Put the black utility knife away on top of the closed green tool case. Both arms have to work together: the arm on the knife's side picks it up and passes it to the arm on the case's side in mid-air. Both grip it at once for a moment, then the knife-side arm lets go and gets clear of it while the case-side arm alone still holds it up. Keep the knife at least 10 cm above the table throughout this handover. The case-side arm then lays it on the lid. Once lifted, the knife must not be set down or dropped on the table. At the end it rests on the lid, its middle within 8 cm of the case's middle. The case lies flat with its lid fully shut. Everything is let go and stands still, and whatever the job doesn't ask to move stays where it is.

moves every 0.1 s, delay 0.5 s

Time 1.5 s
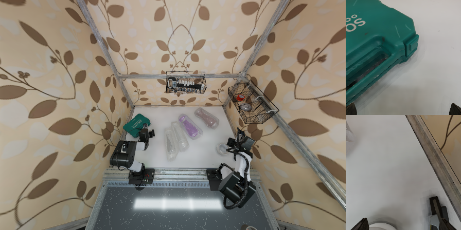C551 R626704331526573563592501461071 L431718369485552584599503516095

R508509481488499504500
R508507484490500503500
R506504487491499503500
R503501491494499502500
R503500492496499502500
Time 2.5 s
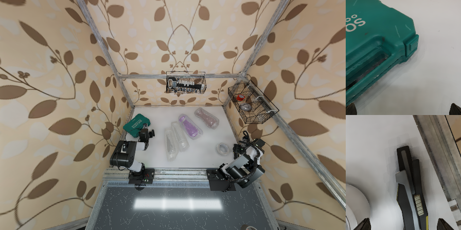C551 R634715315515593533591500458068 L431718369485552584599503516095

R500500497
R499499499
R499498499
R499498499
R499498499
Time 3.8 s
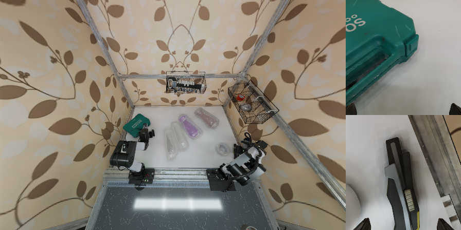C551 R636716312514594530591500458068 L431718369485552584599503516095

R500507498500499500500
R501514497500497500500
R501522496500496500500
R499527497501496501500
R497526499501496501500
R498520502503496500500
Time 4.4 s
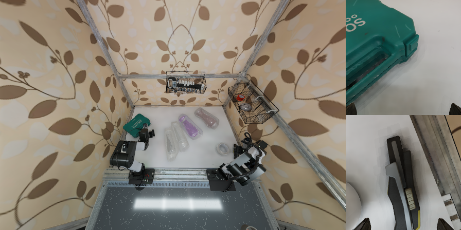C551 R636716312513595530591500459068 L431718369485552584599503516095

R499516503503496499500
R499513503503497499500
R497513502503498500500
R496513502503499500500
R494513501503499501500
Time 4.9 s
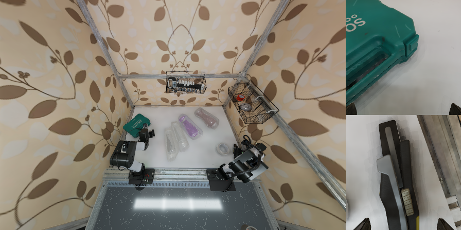C551 R636724310511595528592501461068 L431718369485552584599503516095

R494513502503499501500
R495510502503499501500
R495507502
R496505502
R495505501
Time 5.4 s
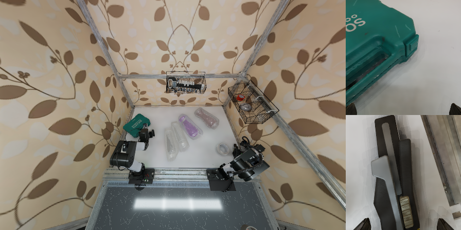C551 R636728310512595529593500463068 L431718369485552584599503516095

R494505501
R494505500
R493505500
R493505500
R493505501
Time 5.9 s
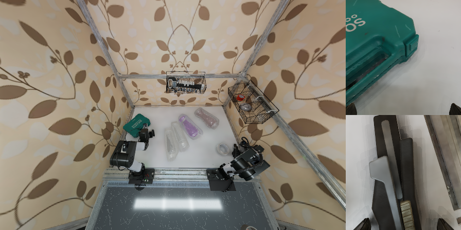C551 R637729310512595530593500464068 L431718369485552584599503516095

R493505501
R493505501
R493505500
R493505500
R495504500
R497503501
R497503501
R496503501
R496503501
R496503500
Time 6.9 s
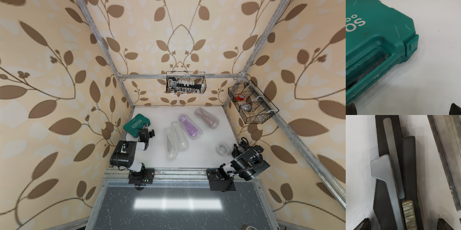C551 R636730310512594531593500464068 L431718369485552584599503516095

R496503500
R496503500
R496503500
R496503500
R496502500
R496502500
R496502500
R496502499
R496502499500500502460
R496502499500500502460
R495503499499500502460
R495503499499500502460
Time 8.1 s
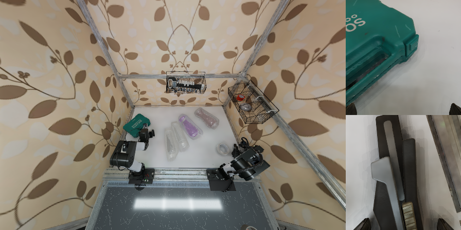C551 R636730311512594532593500464068 L431718369485552584599503516095

R496503499499500502460
R496503498499500502460
R495495498
R494487499
R491473500
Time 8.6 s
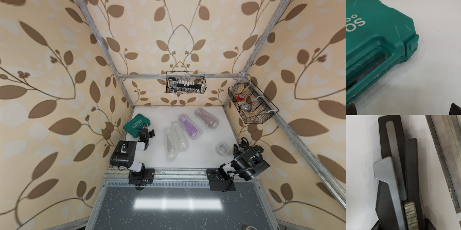C551 R636730311512594532593500464040 L431718369485552584599503516095

R491459502
R493452506
R487452507
R478457505
R472459504498503502490
R481470501498504502490
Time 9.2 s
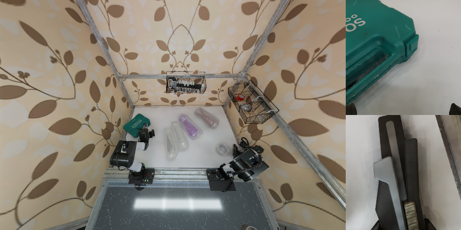C551 R634729310509595531593503464040 L431718369485552584599503516095

R481470501498505501490 L503497500
R479469502497505501490 L505494500
R473462505498504500490 L507491499
R483467503499505499490 L505489501
R474467504499506499490 L513478501501500496500
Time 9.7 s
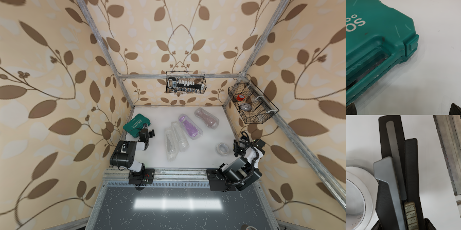C551 R628711314510594534595501468040 L431718369485552584599503516095

R463466507498506500490 L520469501500501492500
R455465510500504503490 L524465502499503488500
R461466508501507505490 L522469502498504485500
R466473506501509508490 L519482498495505484500
R465477507500508513490 L522488494492507482500
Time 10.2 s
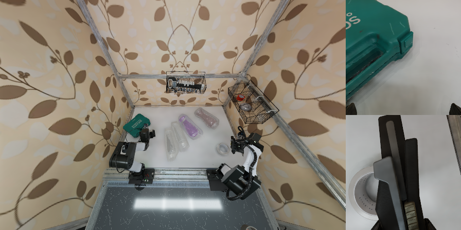C551 R619701317509594533595502469040 L433718368487554583599503514095

R462479509501506518490 L525483495493508479500
R471482508502506516490 L521481498495507482500
R467483509503504518490 L520478499496507481500
R462482511504502519490 L521478498495508480500
R468483511504501516490 L518481499496506483500
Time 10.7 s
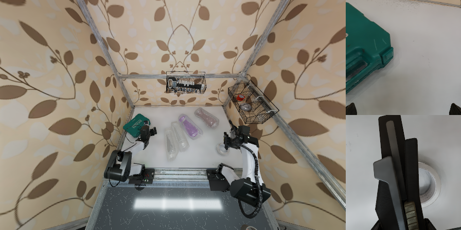C551 R601691322501595532596508472040 L441707368498555583599489510095

R466482513505501518490 L521477499497507481500
R463481516505501520490 L524475499497508479500
R468481515505501517490 L519476499498507483500
R465481518506501518490 L521472500499507481500
R462480520507501520490 L523471499498508480500
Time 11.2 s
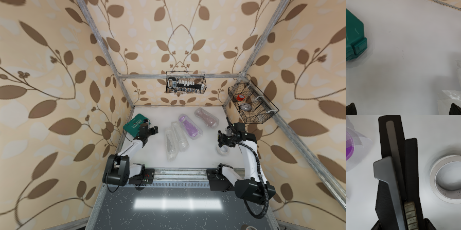C551 R589688325482593532591528470040 L448702366517560578595468503095

R468481518507500517490 L519474500499506483500
R465483518507500519490 L522472500498507481500
R461485518506500521490 L524472499497508479500
R466487515505500518490 L520475500498507483500
R464484517506500520490 L521474500498507481500
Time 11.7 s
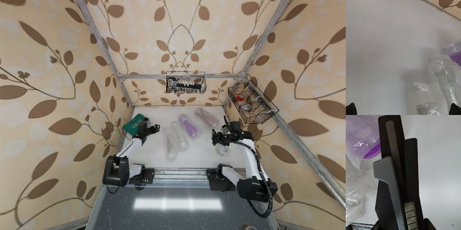C551 R576685328462587532583547470040 L456697365536559572586449499095

R461482520507500522490 L524475500497508480500
R466484517506499518490 L520478501498507483500
R464481518507499520490 L523473502499508481500
R461477521508500522490 L526470502500508479500
R466480517507499519490 L523472503501507482500
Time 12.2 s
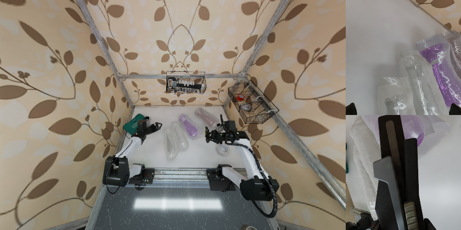C551 R564683331446577534573563473040 L462691364552553567574433496095

R463477519507499521490 L524471503501508481500
R461474522509500523490 L528470500500509479500
R466477519508499520490 L525473500501509482500
R464474519509499521490 L527473499500509481500
R461469523510499524490 L528474498499510479500
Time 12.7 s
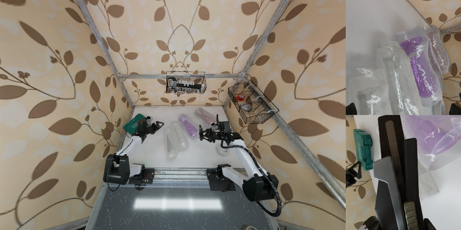C551 R550683336429561535556579475040 L470687363567545559557418498095

R466470519510499520490 L524479497500508483500
R464469519510499522490 L525480496499509482500
R462464520512500524490 L527480494499509480500
R466466517512500522490 L524483495499508483500
R468465517511501519490 L523483494499507485500
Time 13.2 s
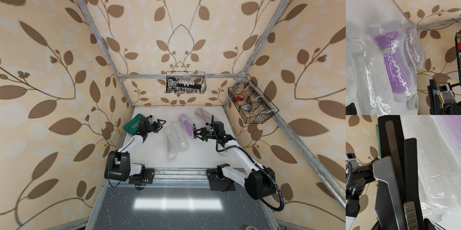C551 R539682340418546535540588476040 L476682363578532554540408497095

R472461518512502517490 L521480496501506486500
R473461517513502515490 L521481496502506488500
R477465516512503513490 L518486496501505489500
R481464515511504512490 L515488496501504491500
R484463514511504511490 L512489496501504493500
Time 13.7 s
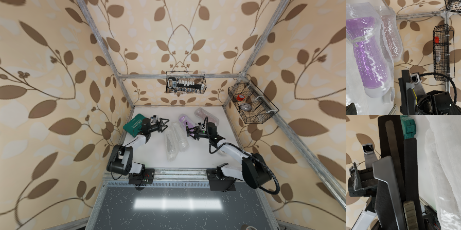C551 R524682344409526532519595477040 L486677363588516546518402500095

R486464514511503510490 L511491497501503495500
R487465513511503508490 L510492497501502496500
R488467513510503507490 L511492498502501497500
R488468511510503507490 L511493499502501497500
R488469511509503507490 L510493500
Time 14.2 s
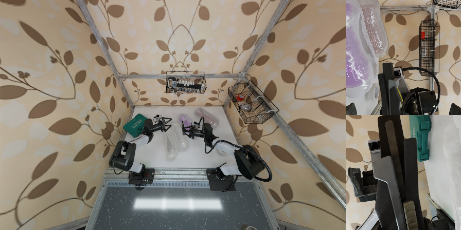C551 R515680347407516532510597478040 L493673362591505541505400501095

R490471510509503506490 L507494502
R493471509509503506490 L504493502
R495471509509503506490 L503493503
R496472509509503506490 L502493503
R495472508509503506490 L502493503
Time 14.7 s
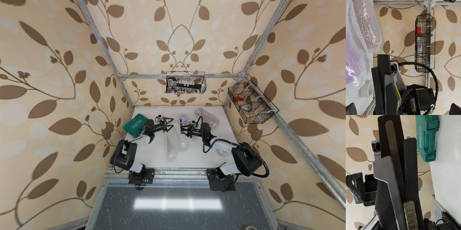C551 R512678348406513532507598480040 L496672360592502538502400502095

R495472508509502506490 L503493502
R496473508508502506490 L502493502
R496473508508502505490 L502493502
R496472507508502505490 L502493502
R496472507509502505490 L502493502
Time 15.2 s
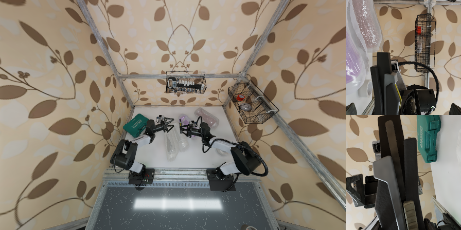C551 R511678349406512533506598481040 L498672360592502538501400502095

R496473507508502505490 L502493502
R496474507508502505490 L502494502
R496474507508502505490 L502495502
R496474507508502505490 L501496502
R496474507508502505490 L501496502
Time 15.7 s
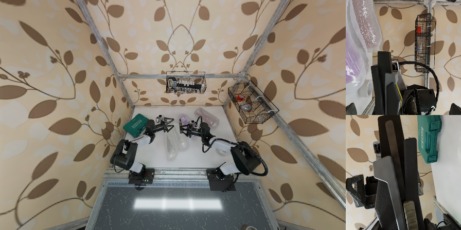C551 R511678349406512533506598481040 L498672360592502538501400502095

R496474507508502505490 L501496502
R497477506508502505490 L501497502
R498484503506502504490 L501497502
R500492502503501502490 L501496502
R500496501 L501496502
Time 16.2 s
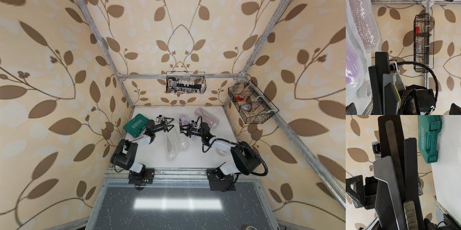C551 R511678349406512533506598481040 L498671360592501538501400501095

R500497501 L501496502
R500497501 L501496502
R500497501 L501496502
R500497501 L501497501
R500497501
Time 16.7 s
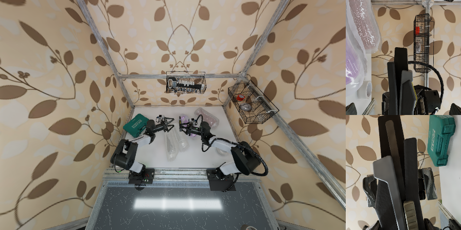C551 R510672351406506535502599488040 L498671360592501538501400501095

R500497501
R500498500
R500498500
L505501502
L511501505
L520502508500500500486
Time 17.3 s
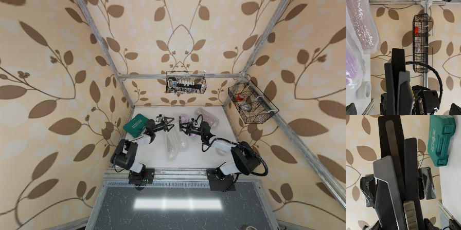C551 R510672351406506535502599488040 L498670361592500538500400500095

L523501510500499500486
L518501509500499500492
L514500509
L511500509
L512500508
L511501506
L508502505
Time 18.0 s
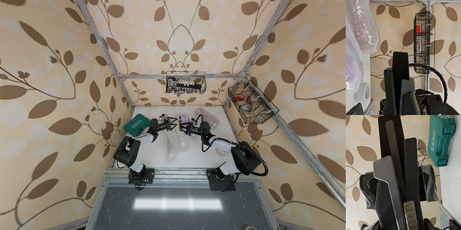C551 R510672351406506535502599488040 L505671362593501537501400501081

L505502504
L505501504
L506499505
L507499505
L505500504
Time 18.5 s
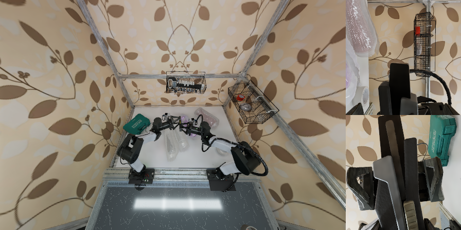C551 R509672351406506535501599488040 L511671365593501537500400500081

L502503502499499500460
L500505501499499500460
L500505501499499500460
R500502500 L500502500500500500460
R500503500 L499501499500500500464
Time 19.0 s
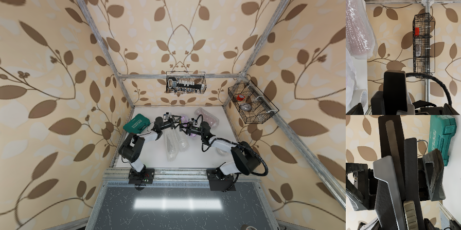C551 R509672351406506535501599488040 L513670366593500538500400499081

R500503500 L499501499500500500464
R500503500 L500501499500500500464
R500503500
R500503500
R500503500
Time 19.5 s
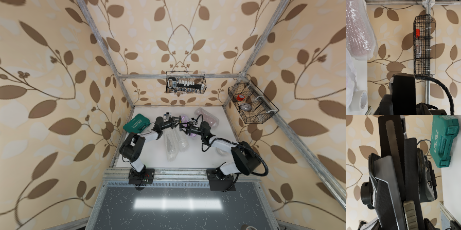C551 R509671351406504535500599489040 L514671367592500539500400500036

R500503500
R500503500
R500503500
R500503500
R500503500
R500503500
R500503500
R500503500
R500503500
R500503500
R500503500
R500503500
R500502500
R500502500
R500502500
R500502500
R500502500
hold
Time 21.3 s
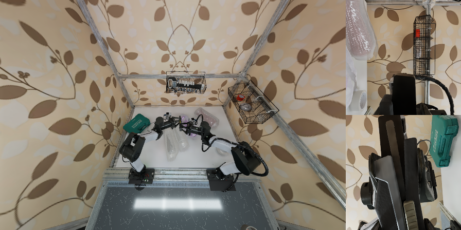C551 R509671351406505535501599489040 L513671367592500539500400501036

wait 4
R500502500499500500540
R500502500499500500540
R500501500499500500535
hold
R500498500 L498500502
R500497500 L498500502
R500496500 L498500502
R507496500 L498500502
R514496500 L498500502
R528495500503503501500 L498500502
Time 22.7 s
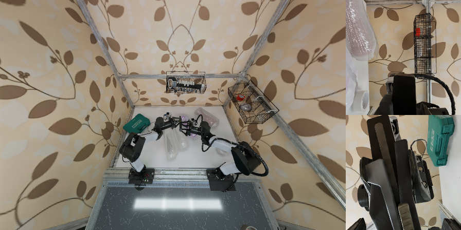C551 R509672351407507535502599486079 L514671367592500539501400498036

R540495498503506501500
R538496495503505501500
R538497494502508500500 L495501501
R539500495501511500500 L490502502
R534503495501511500500 L489502503
R535503498501514500500 L477504506500500501490
R537504500500515499500 L467505507500501502490
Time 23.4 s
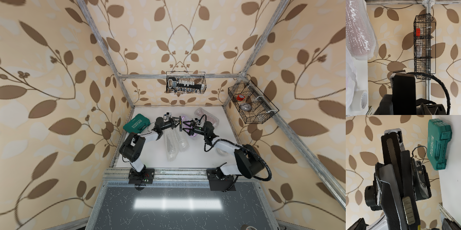C551 R518671352408506540501599486079 L514671367592500539500400499036

R534504501500514499500 L467506506
R528503502500511500500 L465505505501502506490
R520505502500507500500 L466505502501503511490
R517508501499505499500 L462506502501503514490
R513507500500503499500 L459503503501503518490
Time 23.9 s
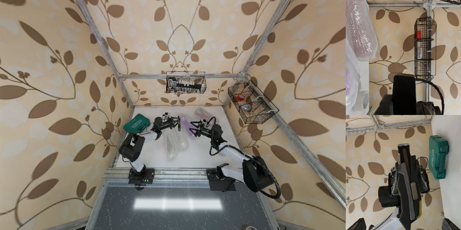C551 R532669350414505552498599488079 L509673368592501540501400501036

R507504498 L460502504501504521490
R503504497 L469501501501505518490
R502504497 L468506498499505519490
R502504497 L466511496497504521490
R502504497 L469508496497504518490
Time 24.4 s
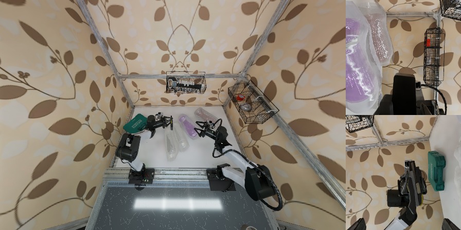C551 R541669351421505562497599488079 L493678373590511543510401504036

R502503497 L466508497498504519490
R502503497 L463513497497503521490
R502503497 L467514498496503519490
R502503498 L464517498495502520490
R502503498 L462519498494502521490
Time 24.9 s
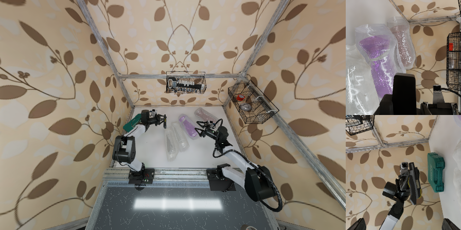C551 R542669351422506562497599487079 L480680378585529543531405503036

R502503497 L466516497494502519490
R502503498 L462515498495501520490
R502503498 L460515497495501521490
R502503498 L465513498495501518490
R502503497 L462513499495501519490
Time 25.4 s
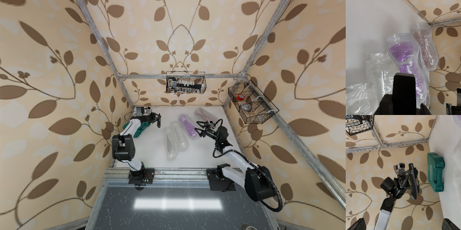C551 R542669351422506562497599487079 L465682381576549543554416502036

R502503497 L460514499494501521490
R502501498 L464512498495501518490
R501498499 L461512498495501519490
R501498499 L459513498494501520490
R501498499 L464511499495501518490
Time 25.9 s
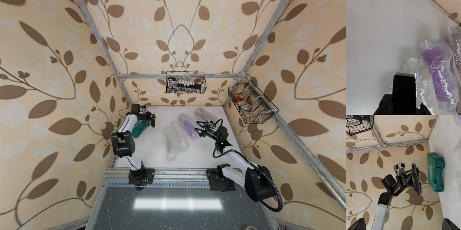C551 R542669351422506562497599487079 L452686384562565543571430504036

R501498499 L461512499495501519490
R501498499503500500500 L459512498494500521490
R501498499503500500500 L463510499495500518490
R501498499 L459510500495500519490
R501498499 L457512500494500521490
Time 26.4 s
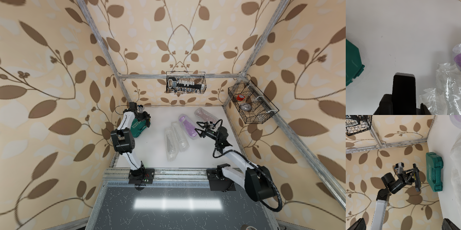C551 R542670351422507562497599486079 L436691388543580543587450506036

R501497499503500500500 L461510500495500519490
R501497499 L459511500495500518490
R501497499 L457512501495500517490
R501497499 L453512504496500517490
R501498500 L459519504497500513490
